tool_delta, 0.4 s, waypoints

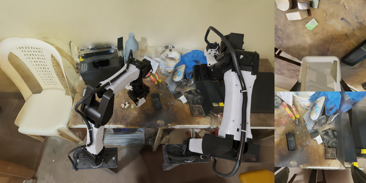R 289 536 411, 0 88 47, 100 -1 2, 92. L 14 739 396, 12 98 -18, 74 3 67, 50. Camera 845, 0 85 53, 100 0 0

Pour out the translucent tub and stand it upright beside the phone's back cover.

R500500500 L489504494498547516495
